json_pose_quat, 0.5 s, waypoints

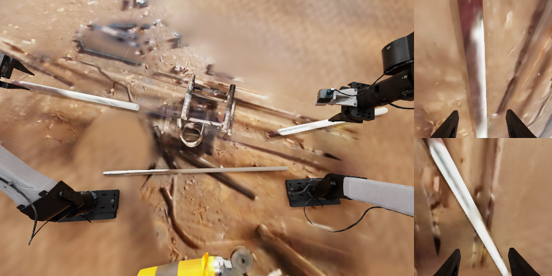R 254 -440 129, 8 1 -100, 97 -23 8, 58. L 445 648 68, 16 -8 -98, 94 -28 17, 57. Camera 76 8 554, 24 -5 -97, -5 -100 3
{"right": {"position": [0.254, -0.440, 0.129], "rotation": [0.023, 0.784, 0.619, 0.034], "gripper": 0.058}, "left": {"position": [0.445, 0.648, 0.068], "rotation": [0.079, 0.799, 0.594, 0.040], "gripper": 0.057}}

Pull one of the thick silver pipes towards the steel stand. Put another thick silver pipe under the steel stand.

{"right": {"position": [0.238, -0.436, 0.083], "rotation": [0.000, 0.680, 0.733, -0.001], "gripper": 0.056}, "left": {"position": [0.445, 0.651, 0.060], "rotation": [0.064, 0.787, 0.612, 0.037], "gripper": 0.056}}
